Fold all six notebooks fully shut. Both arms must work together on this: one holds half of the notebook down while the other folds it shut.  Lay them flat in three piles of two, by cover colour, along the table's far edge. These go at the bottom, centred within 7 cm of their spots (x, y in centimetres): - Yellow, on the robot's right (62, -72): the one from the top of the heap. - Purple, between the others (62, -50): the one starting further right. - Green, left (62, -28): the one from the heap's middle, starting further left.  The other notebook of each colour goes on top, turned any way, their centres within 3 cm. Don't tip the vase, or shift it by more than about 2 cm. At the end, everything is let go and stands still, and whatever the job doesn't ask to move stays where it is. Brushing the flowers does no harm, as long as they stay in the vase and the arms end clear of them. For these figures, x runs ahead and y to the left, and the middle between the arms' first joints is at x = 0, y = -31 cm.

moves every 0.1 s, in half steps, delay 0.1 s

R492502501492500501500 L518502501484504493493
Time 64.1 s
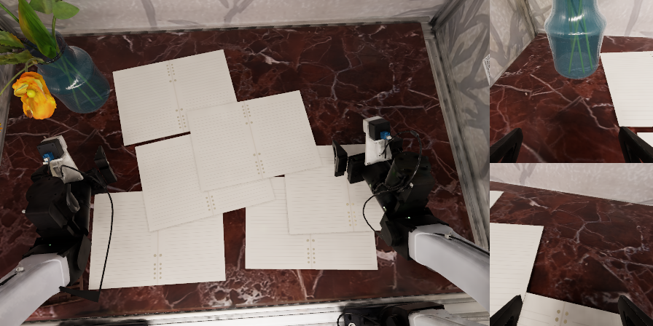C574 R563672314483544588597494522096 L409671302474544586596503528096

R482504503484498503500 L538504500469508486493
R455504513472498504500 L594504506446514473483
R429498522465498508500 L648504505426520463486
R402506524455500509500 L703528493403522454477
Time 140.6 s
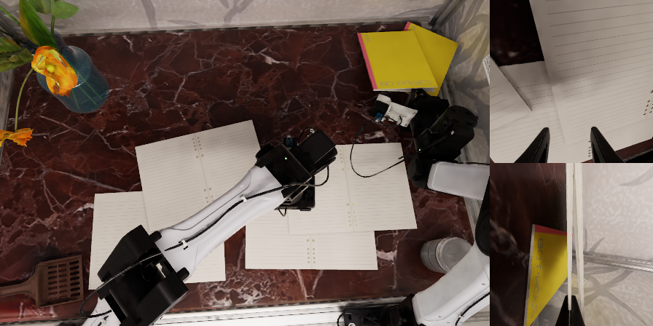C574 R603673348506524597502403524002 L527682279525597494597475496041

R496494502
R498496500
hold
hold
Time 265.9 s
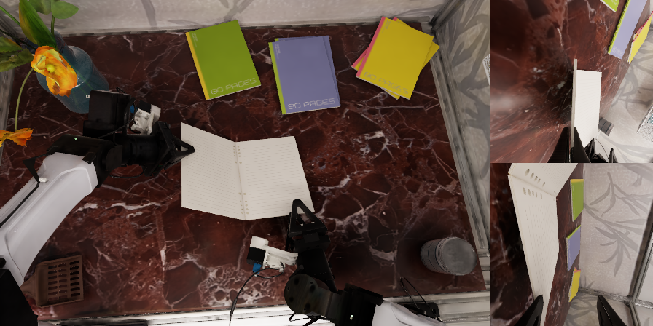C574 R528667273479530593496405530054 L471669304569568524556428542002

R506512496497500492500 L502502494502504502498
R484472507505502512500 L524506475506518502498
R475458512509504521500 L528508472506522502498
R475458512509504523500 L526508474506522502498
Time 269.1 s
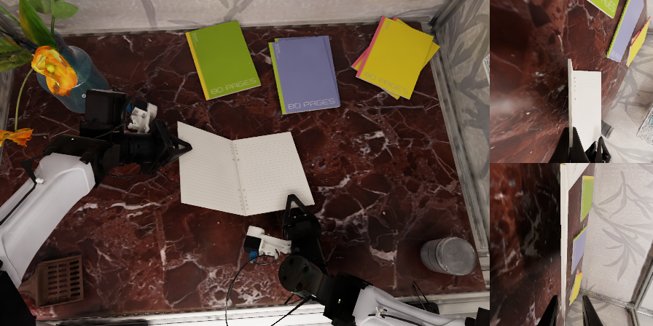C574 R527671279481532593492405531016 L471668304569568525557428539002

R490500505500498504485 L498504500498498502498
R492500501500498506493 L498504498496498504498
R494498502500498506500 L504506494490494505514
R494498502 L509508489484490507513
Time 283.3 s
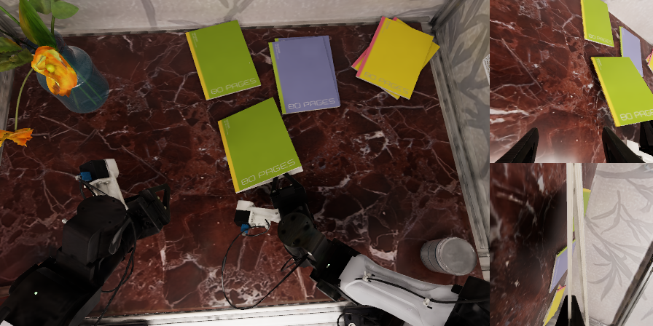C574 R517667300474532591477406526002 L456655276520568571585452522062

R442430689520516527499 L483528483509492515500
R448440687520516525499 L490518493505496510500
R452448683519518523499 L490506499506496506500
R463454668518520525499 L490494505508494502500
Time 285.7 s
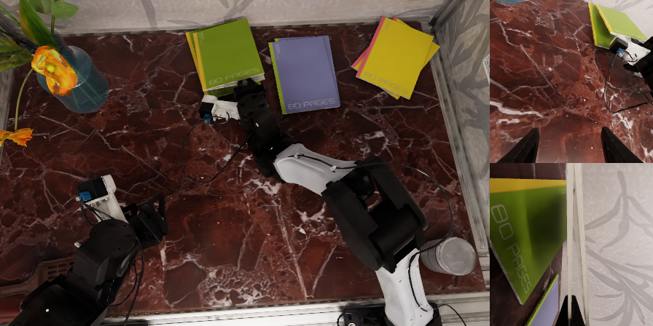C574 R500671352479523595494403522002 L454658275513566574587457523062

R494490498
R496494498
R496496498
R496496498
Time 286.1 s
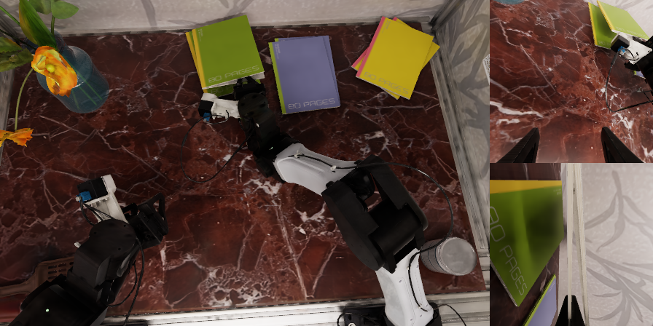C574 R500670353479522595495402521002 L454658275513566574587457523062

R496496498
R498496498
R498496498
hold
R500496498
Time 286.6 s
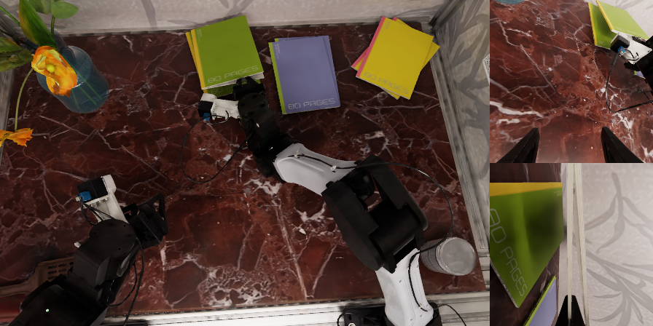C574 R500670352478522595495402521002 L454658275513566574587457523062

hold
R502496498
R502496498
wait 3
R500506506502500500499
R495516514504500502499
R495528514
R495540512
R498566504498500498499
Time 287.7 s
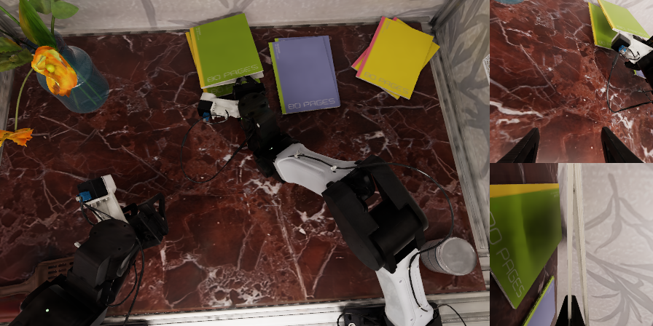C574 R499669353477519595497402519002 L454658274513566574587457523062

R500592498490502493499
R503598490473502490514
R505592486455500489506
R509586485447500487506
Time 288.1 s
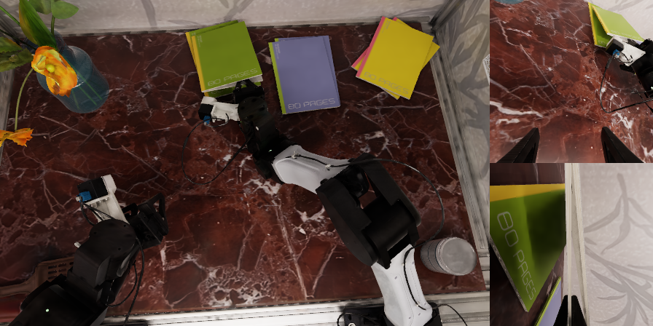C574 R500676352478526594495403525010 L454658274513566574587457523062

R509580481443500484500
R512560475445502485511
R514542473447502485509
R513522459453502487511
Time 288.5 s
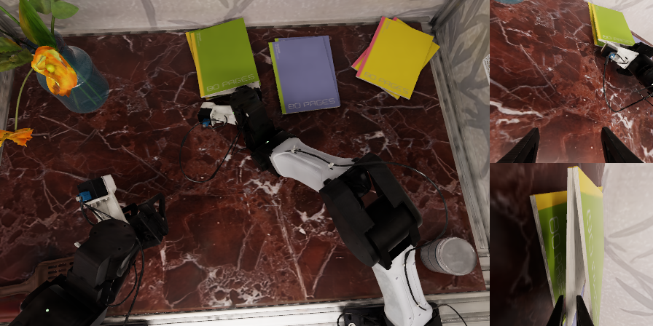C574 R499683350479547586490412546017 L454658274513566574587457523062

R511512447459502489507
R516498433466502492510
R519486427474502492507
R527484416484504493511
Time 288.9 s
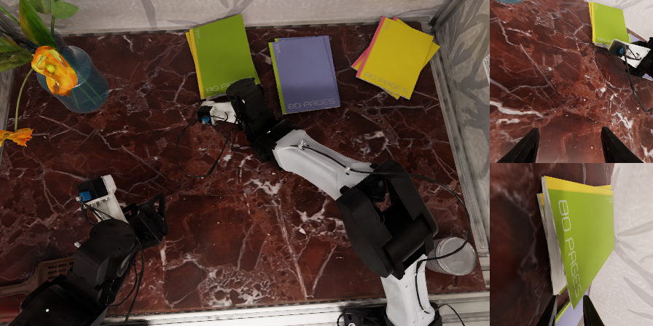C574 R501675345480555581491417555029 L454658274513566574587457523062

R536492408489506489508
R557498385485506485517
R576494369483506483513
R584480369483506483520
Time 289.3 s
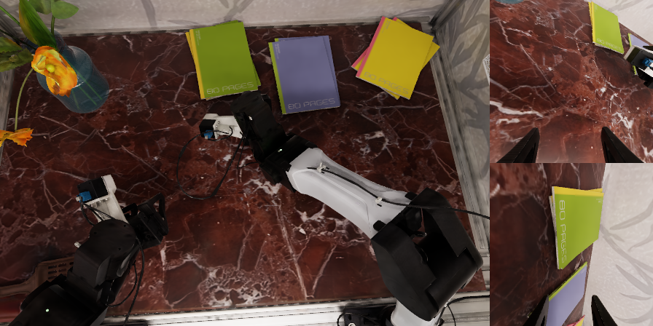C574 R506667329480557580490418556049 L454658274513566574587457523062

R580468379487504485514
R553486423489502489515
R533516458489498489508
R519548481485500487500
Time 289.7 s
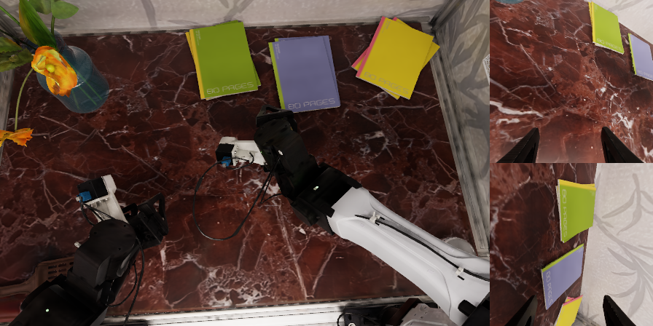C574 R513653316478554581492416554069 L454658274513566574587457523062

R517564483483500485500
R513560485483500485500
R513558485483500485500
R513556487485500485500
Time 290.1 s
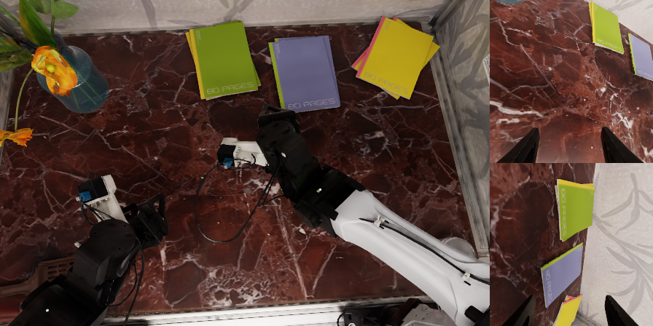C574 R513654316479555581492416554069 L454658274513566574587457523062

R513556487485500485500
R511552487485500487500
R509548489487498489500
R506534492491498491500
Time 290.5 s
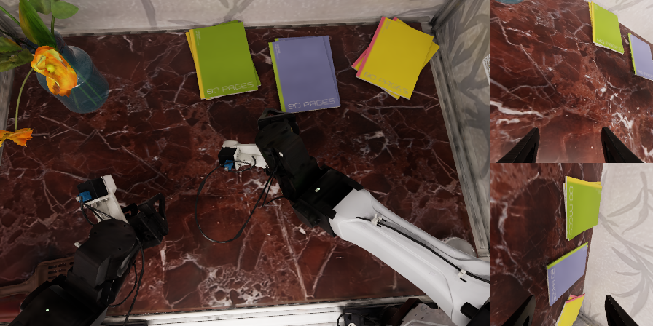C574 R514659314481559578488420558069 L454658274513566574587457523062

R504516496
hold
R498496502
R498496502
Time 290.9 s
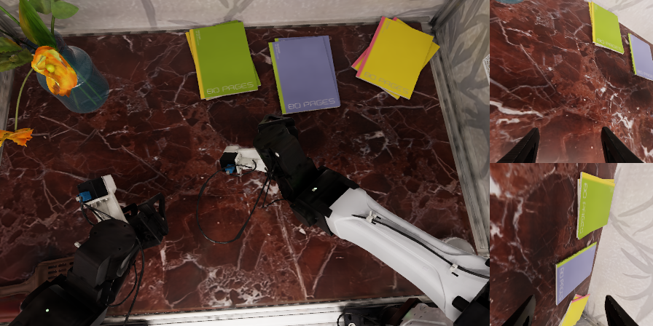C574 R515661313482562576486421560069 L454658274513566574587457523062

R498496502
R498494502
R498494502
R498496502
R498496502
R498496502
R498496502
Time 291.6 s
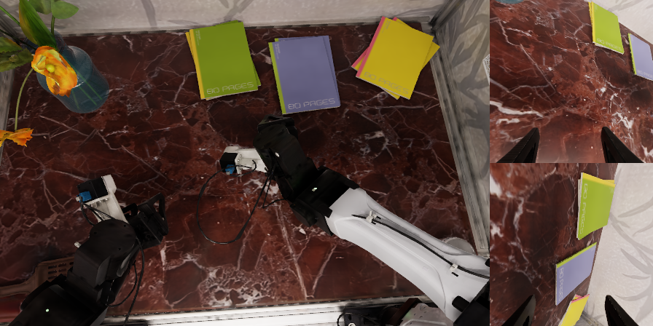C574 R515661313482562576486421560069 L454658274513566574587457523062

R498496502
R498496502
R500496502
R500496502
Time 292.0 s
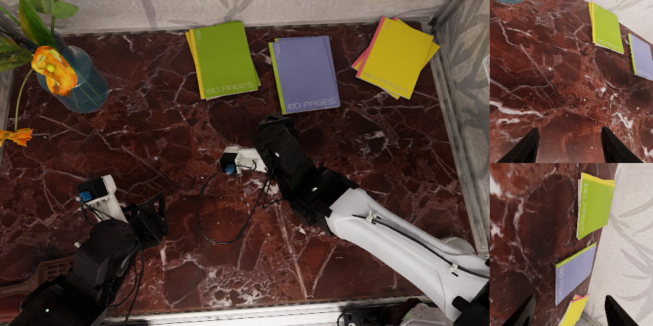C574 R515661313482562576486421560069 L454658274513566574587457523062

R498496502
R498496502
R498496502
R498496502
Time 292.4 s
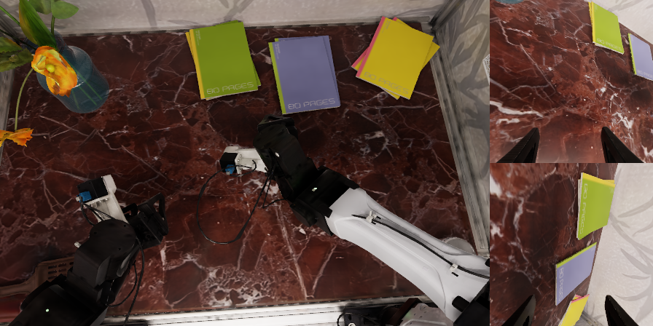C574 R515661313482562577486421560069 L454658274513566574587457523062

R500496502
hold
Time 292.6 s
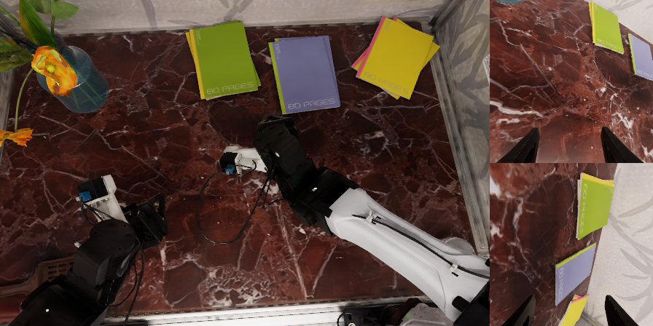C574 R515661313482562577486421560069 L454658274513566574587457523062

done
